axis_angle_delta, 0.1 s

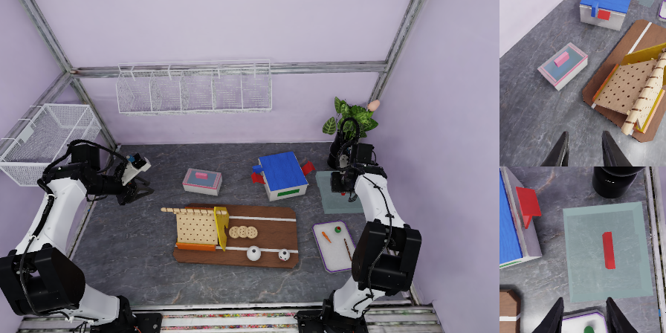R 404 -386 140, 50 -4 -87, -7 -100 0, 40. L 350 254 221, 40 -62 -68, -85 -53 -2, 31. Camera -118 -63 881, 64 -1 -77, -2 -100 -1

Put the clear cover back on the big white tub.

right position: 2.4 -1.9 -1.1; rotation: 0.06 -0.70 0.72 6.7; gripper: 4.1
left position: 0.0 0.0 0.0; gripper: 3.2
